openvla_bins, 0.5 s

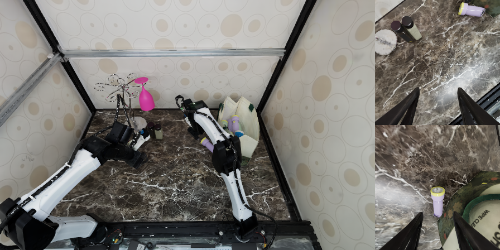R 75 51 952, 24 47 85, 74 -66 15, 57. L -210 136 769, 29 27 92, 78 49 -39, 71. Camera 878, 1 -64 -77

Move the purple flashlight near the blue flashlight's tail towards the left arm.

128 128 127 128 127 128 150 128 128 128 128 128 128 188
